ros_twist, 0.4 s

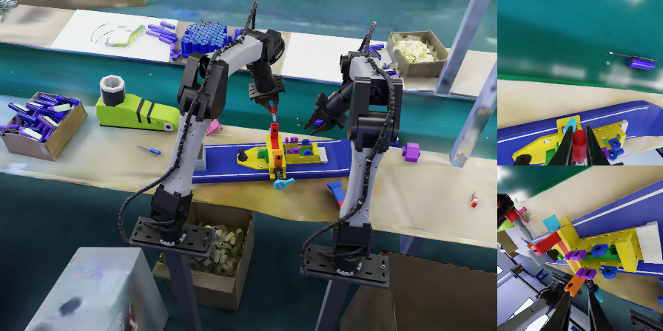R 328 -91 132, -12 59 -80, -26 -80 -55, 21. L 427 27 101, 7 -26 -96, 23 -93 27, 15. Camera -579 -89 970, 66 12 -74, 19 -98 0

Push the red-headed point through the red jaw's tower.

right_twist: {linear: {x: 0.000, y: 0.000, z: 0.000}, angular: {x: 0.00, y: 0.00, z: 0.00}}
right_gripper: {position: 0.022}
left_twist: {linear: {x: 0.001, y: 0.001, z: 0.000}, angular: {x: 0.00, y: 0.00, z: 0.00}}
left_gripper: {position: 0.000}
